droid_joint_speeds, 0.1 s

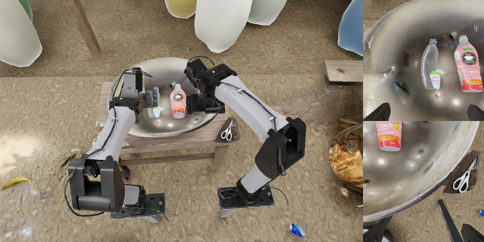R joints 29 90 88 -74 8 31, 291 -71 749, 25 -1 -97, -5 -100 0, 87. L joints -9 78 61 -28 -4 -5, 386 167 744, 71 -2 -71, -4 -100 -1, 86. Camera -135 32 1394, 52 -2 -86, -8 -100 -2

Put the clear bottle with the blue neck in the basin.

[0.00, 0.00, 0.00, 0.00, 0.00, 0.00, 0.04, 0.00, 0.00, 0.00, 0.00, 0.00, 0.00, 0.06]
